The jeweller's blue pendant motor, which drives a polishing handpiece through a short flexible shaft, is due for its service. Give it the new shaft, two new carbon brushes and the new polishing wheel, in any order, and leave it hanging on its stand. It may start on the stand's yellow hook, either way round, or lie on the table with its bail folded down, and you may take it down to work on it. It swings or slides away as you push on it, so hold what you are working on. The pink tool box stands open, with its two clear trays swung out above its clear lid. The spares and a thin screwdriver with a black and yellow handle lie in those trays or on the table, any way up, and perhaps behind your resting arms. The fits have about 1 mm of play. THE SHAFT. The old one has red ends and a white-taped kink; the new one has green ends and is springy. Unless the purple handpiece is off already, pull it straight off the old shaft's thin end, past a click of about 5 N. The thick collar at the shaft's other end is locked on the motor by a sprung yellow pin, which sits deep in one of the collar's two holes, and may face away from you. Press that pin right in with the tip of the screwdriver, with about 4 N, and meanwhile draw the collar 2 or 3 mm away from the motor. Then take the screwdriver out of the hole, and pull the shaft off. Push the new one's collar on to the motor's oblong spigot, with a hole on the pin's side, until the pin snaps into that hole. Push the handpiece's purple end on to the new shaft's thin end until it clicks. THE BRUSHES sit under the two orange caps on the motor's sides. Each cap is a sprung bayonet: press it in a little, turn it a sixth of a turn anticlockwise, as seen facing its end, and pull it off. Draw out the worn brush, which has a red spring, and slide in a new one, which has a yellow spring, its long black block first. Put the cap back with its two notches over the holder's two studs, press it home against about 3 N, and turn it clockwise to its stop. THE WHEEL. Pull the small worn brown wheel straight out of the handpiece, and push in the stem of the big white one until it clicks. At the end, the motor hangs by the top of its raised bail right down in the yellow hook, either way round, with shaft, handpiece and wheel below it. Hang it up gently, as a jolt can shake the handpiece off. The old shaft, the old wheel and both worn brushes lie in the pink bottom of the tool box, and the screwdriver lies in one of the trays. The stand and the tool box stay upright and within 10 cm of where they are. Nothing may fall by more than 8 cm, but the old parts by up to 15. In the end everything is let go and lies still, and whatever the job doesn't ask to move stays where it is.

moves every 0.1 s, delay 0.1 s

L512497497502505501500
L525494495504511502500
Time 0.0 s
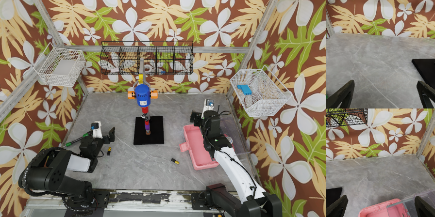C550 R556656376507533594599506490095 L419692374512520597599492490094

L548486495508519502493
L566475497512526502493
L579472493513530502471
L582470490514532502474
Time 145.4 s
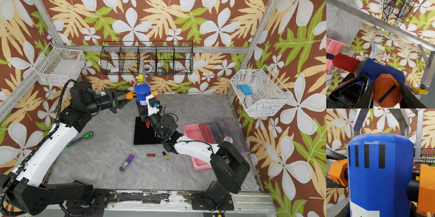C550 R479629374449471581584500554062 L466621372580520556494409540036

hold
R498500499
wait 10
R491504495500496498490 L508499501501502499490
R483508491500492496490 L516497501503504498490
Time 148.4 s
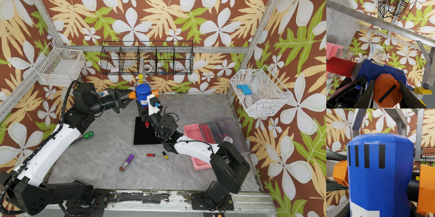C550 R479628374449471581584503554062 L469620372580516558494406534036

R472515484501488492490 L513496489510507499490
R472515484501488492490 L512493489516507499490
R472515483501488492490 L512493489519507500490
R472515484501488492490 L512492489520506500490
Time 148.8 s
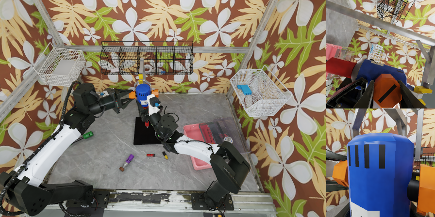C550 R479628374449471581584503554062 L469620372580513558494405530036

R473514484500488491490 L512491488522506501490
R473514484500488491490 L512489488525505501490
R473514484500488491490 L512489487530505501490
R473514484500488491490 L512488486534504502490
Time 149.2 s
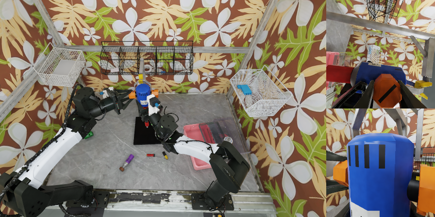C550 R479628374449471581584503554062 L469620372580505560495401515036

R474514484500488492490 L512491487536504502490
R474514484499487493490 L512495489536504503490
R473514484499487493490 L513497488535505504490
R473514484499487493490 L514500487534506504490
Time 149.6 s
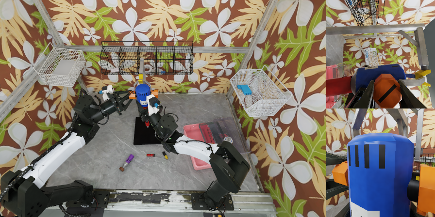C550 R479629374449471581584502554062 L469620372579489561497401487036

R473514484499487493490 L514501486534506505490
R473514484499487493490 L513503486533506505490
R473514483499487493490 L513504485532506505490
R473514483499487493490 L513505485532505506490
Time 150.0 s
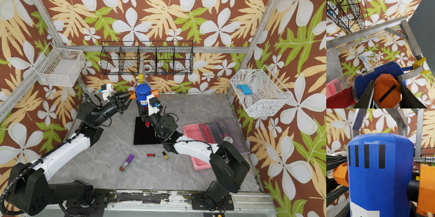C550 R479629375449471581585502553062 L469619372578473556498409459036

R473514483499487493490 L513508486530505506490
R473514483499487493490 L512510487529504506490
R473514483499487493490 L513514490521504506490
R473514483499487493490 L513518493514504507490
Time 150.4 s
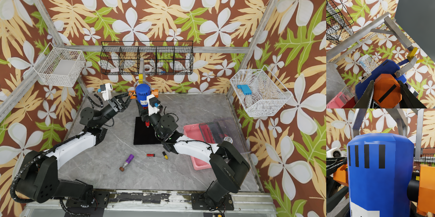C550 R479629375449471581585502553062 L469619372578460548500424435036

R473514483499487493490 L513519493507505507490
R473514483499487493490 L513519494504505507490
R486506491500493496490 L506511496503501505490
R499499499500500500490 L499502499504498503490
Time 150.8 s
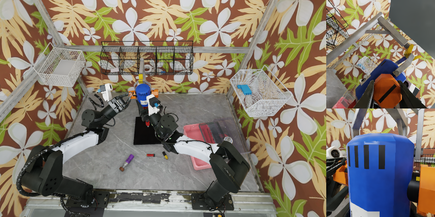C550 R480629375449471581585501553062 L469619372578456544499429430036

R499499498 L499503499503498503490
R498500498 L499503499503498503490
R498500498 L500503498503498503490
R498500498 L501503498503499503490
R498500498 L501503498503499503490
R498500498 L500503498503499503490
R498500498 L500503498503499503490
R498500498 L501503498503499503490
R498500498 L501503498503499503490
R498500498 L501503498503499503490
R498500498 L500503498503499503490
R498500498 L501503498503499503490
R498500498 L501503498503499503490
R498500498500499500533 L501503498503499503521
R498500498500499500533 L500503498503498503521
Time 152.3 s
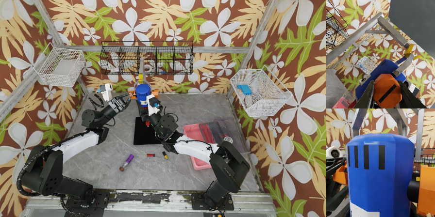C550 R479628374449471581584501554067 L469619372578455544499429429038

R501500501500500499523 L500503499503498503516
R513501512499505499500 L500503499502499502500
R517502517499508500500 L500502499
R517502517499508499500 L500502499
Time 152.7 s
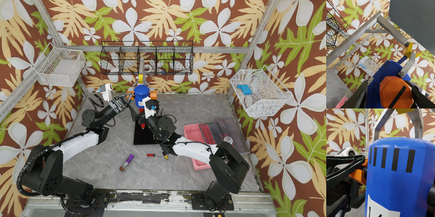C550 R474628370443470576580500560094 L469619372578456544501431428056

R517502517499508499500 L500501498
R517502517499508499500 L499500497
R518501517499509499500 L491504488503501500500
R518501517499509500500 L483507479504502500500
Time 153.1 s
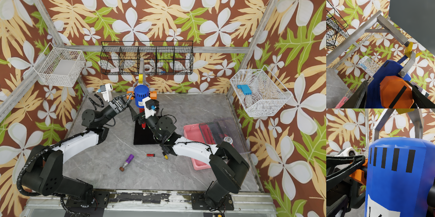C550 R474628370443470576580500560094 L470619372579456543501431428056

R525502505500509501500 L476512475504501500500
R533503494501510501500 L472511475503500500500
R540510482501509501500 L478507480508496504500
R543515475500509500500 L486505485513492507500
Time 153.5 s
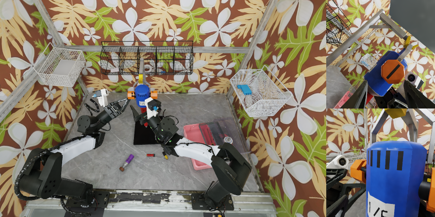C550 R477628368443468576580501560094 L463625368579458544503431428056

R536520480497507500500 L495510491520485516506
R529524487493506499500 L499518496524478523506
R519526500483500499500 L504522495528477528524
R512530509473494498500 L507522495530477530521
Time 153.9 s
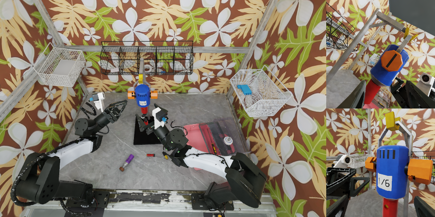C550 R484629357442466574579501562094 L461627367579460546517442420061

R512523515466491500500 L510520495528480528521
R513515518463490503500 L510519496525483525511
R514509518462491505500 L509517497521485521506
R514510516461492505500 L508515498518487519500
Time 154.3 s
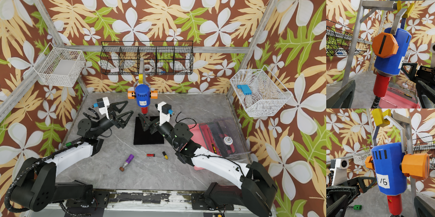C550 R486628357435478572570519569094 L465632365581468548542474413092

R513516515461494504494 L506507497515490514500
R514519514461495503494 L503500497512492510500
R513523515462497502491 L500498498508494505500
R514525517462499502494 L499496499505496502500
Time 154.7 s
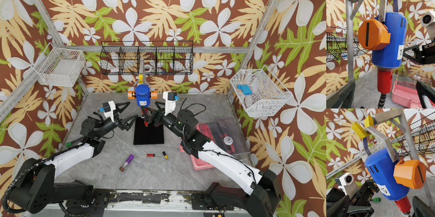C550 R488622359426493567556549567088 L469636364582473550551495414092

R514523516464501502492 L498496499504497501500
R514524516464501502495 L498497499503498500500
R514524515464502502493 L498495498503498500500
R515522515464503502495 L498494497503498499500
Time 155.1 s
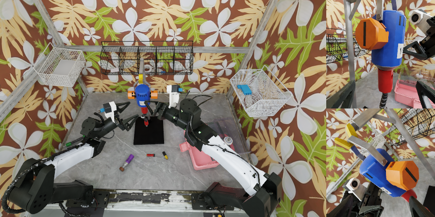C550 R490620360422505562547571553079 L469636364582474550552499415092

R516520514465504503492 L498493497503499499500
R517519513466505503495 L498493497503499498500
R517520513466505503493 L497492497503499498500
R517520512467506502495 L497492497503499498500
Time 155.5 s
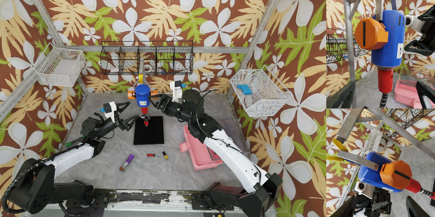C550 R492618361420514558540585535071 L469636364582474550552499415092

R516519512467506502493 L498492497503499498500
R516520512467507502500 L497492497503499498500
R517520512467507502494 L497492497503499498500
R517520511467507503500 L497492497503499498500
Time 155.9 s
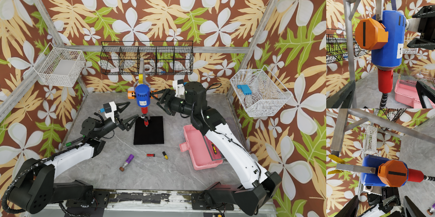C550 R494616362418523552532594509063 L469636364582474550552499415092

R518520511466508503500 L497492497503499498500
R517519510465508503500 L497492497503499498500
R517519510464509503500 L498493497503499498500
R518519509462509504500 L498494497
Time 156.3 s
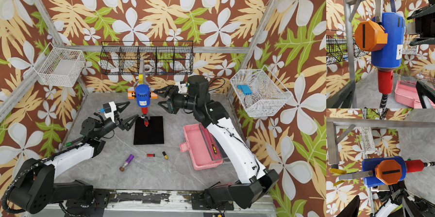C550 R496615362416529546523596483060 L469636364582473550552500415092

R519520509460510504500 L498496498
R519520509458510505500 L498497498
R519519509459510504500 L499498498
R519519509459510504500 L499498498
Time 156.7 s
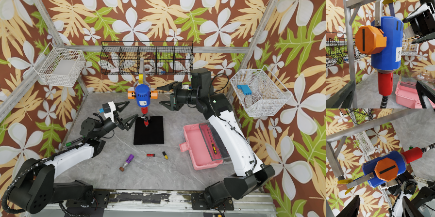C550 R499613363415534540513588453060 L469635364582471550552501415092

R517518510467509502500 L499498498
R516518510475509500500 L499499498
R514518511485508498500 L499499499
R513517514493508497500 L499499499
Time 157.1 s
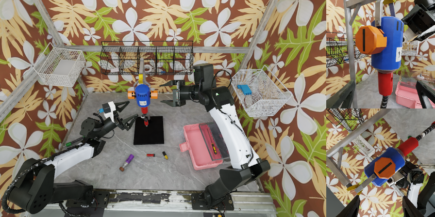C550 R501612364413536535505575434060 L469635364582471550552501415092

R512517515496508496500
R512517514497507495500
R512518514497507495500
R512518514496507495500
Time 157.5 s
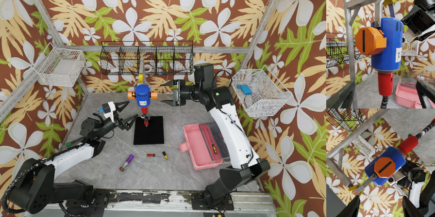C550 R501612364413536535503573432060 L469634364581471550553501415092

R512518514496507495500
R512518514496507495500
R512518514497507495500
R512518514497507495500
R511518513497506495500 L500502500
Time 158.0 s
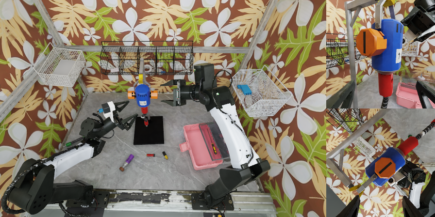C550 R501612365414536535503573432060 L468634364581470550553501415092

R509516511497506495500 L500503500
R509516511497505495500 L500503500
R509516511497505495500 L500503500
R509516510497505496500 L500502500
R509516510497505496500 L500502500
R509516510497505496500
R509515510497505496500
R509514510497505496500
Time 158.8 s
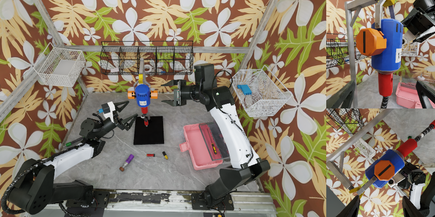C550 R502613365414537536503573432060 L468634364581470550553501415092

R507513509498504496500
R506512507498504496500
R505512507498503496500
R505512506498503496500
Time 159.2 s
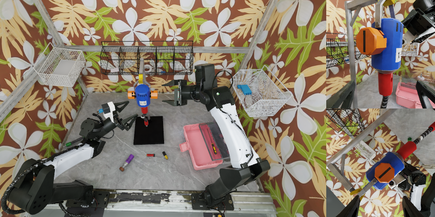C550 R503613366415537537502573431060 L468634364581470550553501415092

R505511506498503496500
R505511506498503496500
R505511506498503497500
R505511506498503497500
R505511506498503497500
R505511506498503497500
R505511506498503497500
R505511506498503497500
R504510505498502497500
R503507503499502497500
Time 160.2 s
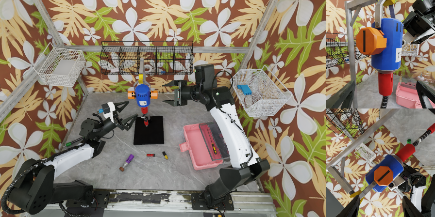C550 R503615367416539538502572431060 L468634364581470550553501415092

R502505501
R501505501
R500504500
R500504500
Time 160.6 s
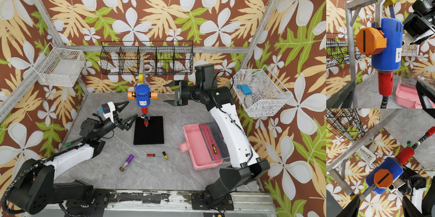C550 R504615368417540539501572431060 L468634363581470550553501415092

R500504500
R500503500
R500503500
R500503500
R500503500
R500503500 L509499507499501502500
R500503500 L518497513498503503500
L526492520499502502500
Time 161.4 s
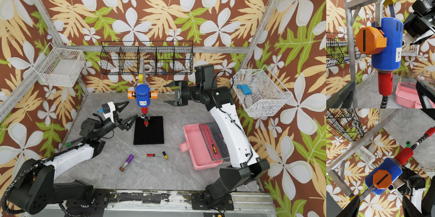C550 R504616367417540539502572430060 L468634364581471550553500415092

L528489524
L520491520500498501500
L516491518501497501500
L514491515502496501500
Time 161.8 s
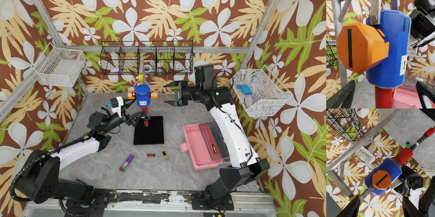C550 R504616367417541539502572430060 L477633368584473548549499413092

L515490515502497501500
L512493513502497501500
L509493512
L508493511
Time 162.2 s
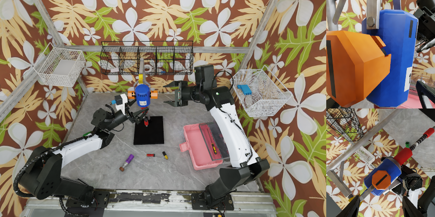C550 R504616367417541539502571430060 L481631370583473548550499413092

L509492510502499500500
L508493509
L505493505503500499500
L502492501503500499500
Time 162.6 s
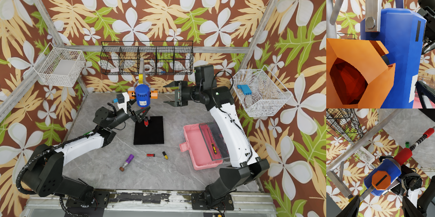C550 R504616368417541539502571430060 L483631372583473548550499413092

L501491500503500499500
L501491500504500499500
L501491500504500499500
L501491500504500499500
L501491500503500499500
L501491500503500499500
L501492500503500499500
L501492500503500499500
L501492500503500499500
L502492500503500499500
L501492500503500499500
L501492500503500499500
L501493501
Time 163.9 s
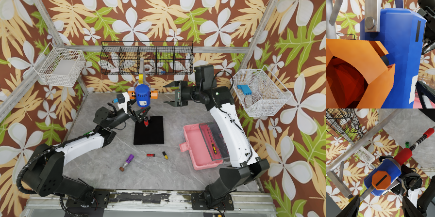C550 R504616368417541539502571430060 L483630372583473548550499413092

L501493501
L502494501
L502494501
L502494501
L502494501
L502494501
L502494501
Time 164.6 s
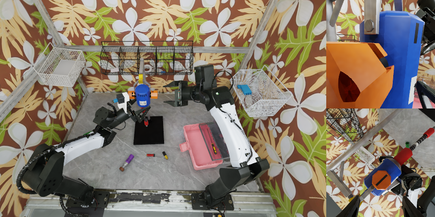C550 R504616368417541539502571430060 L483630372583472548550500413092

L501496501
hold
L500502502
L500502502
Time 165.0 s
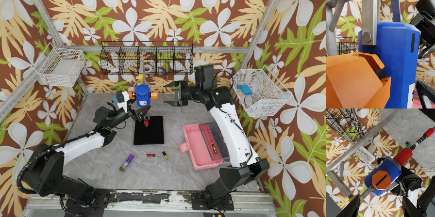C550 R504616368417541539502571430060 L483628371583471547550501413092

L500502502
L500501501
hold
L500501501500499500460
L500501501500499500460
L500501501500499500476
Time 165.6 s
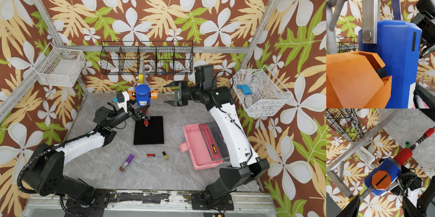C550 R504616368417541539502571430060 L483628372583471547550501413068

L500501501500500500489
L500501501500500500489
L500501500500500500489
hold
